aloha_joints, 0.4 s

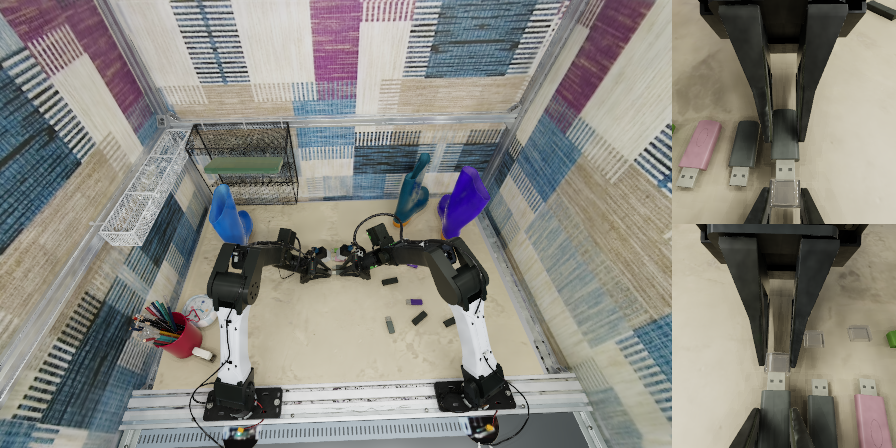R joints 26 128 79 -8 -49 -49, 382 26 29, -2 83 -55, 100 2 -2, 18. L joints -12 125 73 -19 58 68, 382 80 25, -2 -86 -50, -100 0 2, 17. Camera -120 53 896, 64 -1 -77, -3 -100 -1
[-0.210, 2.179, 1.269, -0.337, 1.005, 1.189, 0.18, 0.454, 2.231, 1.387, -0.146, -0.856, -0.856, 0.20]

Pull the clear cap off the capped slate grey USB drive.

[-0.135, 2.202, 1.291, -0.443, 1.017, 1.316, 0.08, 0.446, 2.264, 1.371, -0.098, -0.846, -0.853, 0.07]
